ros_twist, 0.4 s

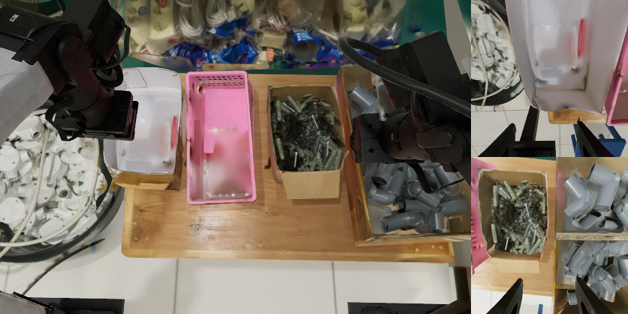R 286 -198 199, 36 4 -93, 8 -100 -1, 51. L 307 212 165, 4 2 -100, -5 -100 -2, 61. Camera 59 4 729, 35 1 -94, 2 -100 0

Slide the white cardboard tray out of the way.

right_twist: {linear: {x: 0.001, y: -0.003, z: 0.002}, angular: {x: 0.00, y: -0.01, z: 0.00}}
right_gripper: {position: 0.050}
left_twist: {linear: {x: 0.012, y: -0.040, z: -0.043}, angular: {x: 0.01, y: 0.11, z: 0.00}}
left_gripper: {position: 0.060}
